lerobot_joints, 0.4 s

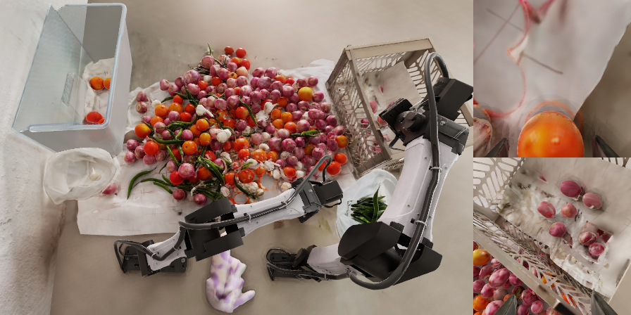R joints -28 98 99 -52 0 20, 400 -448 258, 56 -30 -77, -67 -71 -22, 57. L joints -68 132 106 -51 -3 -13, 195 -226 26, 14 -19 -97, -82 -58 -1, 63. Camera 53 -13 837, 34 0 -94, 4 -100 1
{"right_j1.pos": -28.5, "right_j2.pos": 97.7, "right_j3.pos": 98.8, "right_j4.pos": -51.7, "right_j5.pos": 0.2, "right_j6.pos": 19.6, "right_grip.pos": 62, "left_j1.pos": -67.8, "left_j2.pos": 132.1, "left_j3.pos": 106.0, "left_j4.pos": -51.5, "left_j5.pos": -2.5, "left_j6.pos": -12.7, "left_grip.pos": 68}

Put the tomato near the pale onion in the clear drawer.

{"right_j1.pos": -28.5, "right_j2.pos": 97.7, "right_j3.pos": 98.8, "right_j4.pos": -51.7, "right_j5.pos": 0.2, "right_j6.pos": 19.6, "right_grip.pos": 62, "left_j1.pos": -67.8, "left_j2.pos": 132.1, "left_j3.pos": 105.8, "left_j4.pos": -50.8, "left_j5.pos": -2.5, "left_j6.pos": -12.7, "left_grip.pos": 58}
